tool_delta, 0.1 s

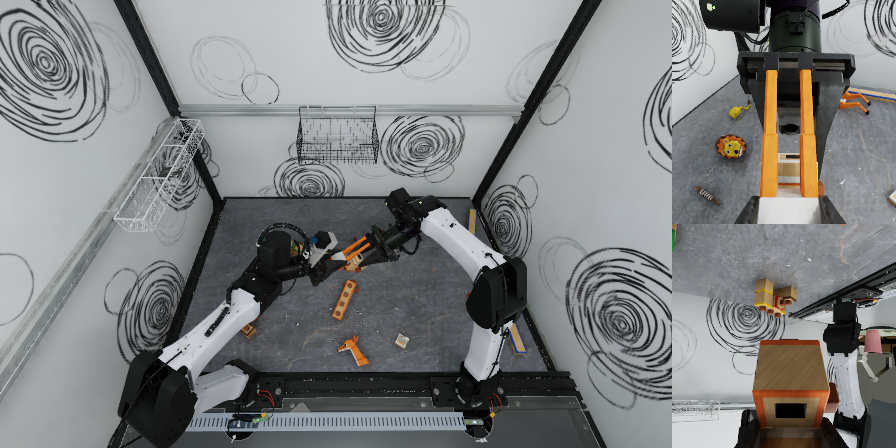R 74 658 418, -79 54 -28, 38 8 -92, 31. L 15 622 397, 89 24 38, 38 6 -92, 31. Camera 886, 0 77 64, 100 -1 0

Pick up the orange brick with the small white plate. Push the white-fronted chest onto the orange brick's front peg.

R500500500500500500488 L491506503498501499487
